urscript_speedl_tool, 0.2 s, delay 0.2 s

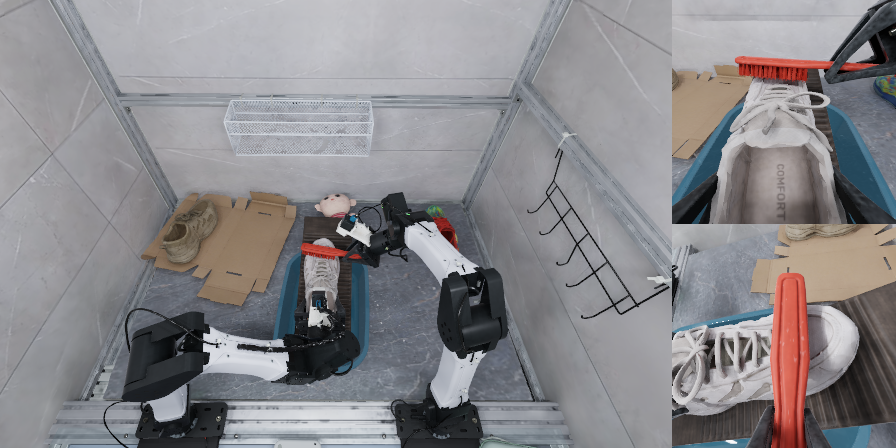R 38 715 492, -77 64 7, 20 14 97, 19. L -31 752 375, -1 24 97, 100 -1 1, 77. Camera 899, 1 76 65, 100 -1 0

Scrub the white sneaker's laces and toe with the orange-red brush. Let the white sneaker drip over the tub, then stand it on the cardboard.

speedl(in_tool([-0.045, -0.110, -0.014, 0.13, -0.06, 0.18]), a=5) # right
rq_move(255) # right
speedl(in_tool([0.000, 0.000, 0.000, 0.00, 0.00, 0.00]), a=5) # left
rq_move(156) # left
